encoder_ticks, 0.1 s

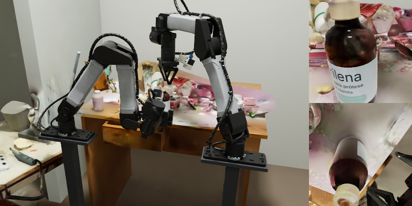R joints 47 120 120 -91 -1 107, 266 -22 168, -2 0 -100, -86 -51 1, 47. L joints -83 127 39 68 -81 -17, 206 -10 54, 100 -3 -5, -3 -100 -4, 85. Camera -869 -266 549, 89 24 -39, 26 -97 0
2586,3409,3414,1012,2042,3260,47,1103,3490,2492,2821,1127,1854,85

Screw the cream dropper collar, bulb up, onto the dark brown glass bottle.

2575,3333,3393,1009,2042,3249,48,1090,3452,2513,2621,1110,1719,85
